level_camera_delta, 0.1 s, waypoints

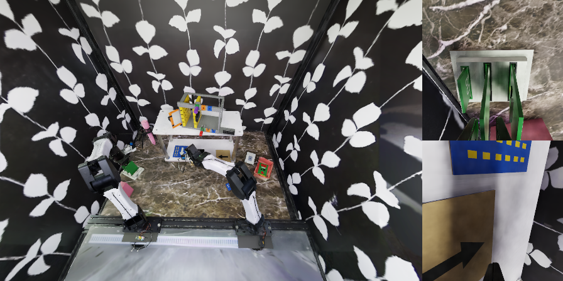R -59 805 540, 0 70 71, -1 -71 70, 0. L -538 806 463, 1 100 2, 91 0 -42, 17. Camera 908, 2 77 64, 100 -2 0

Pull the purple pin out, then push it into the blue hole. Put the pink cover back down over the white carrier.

R500490470502501501500 L500494500500500500499
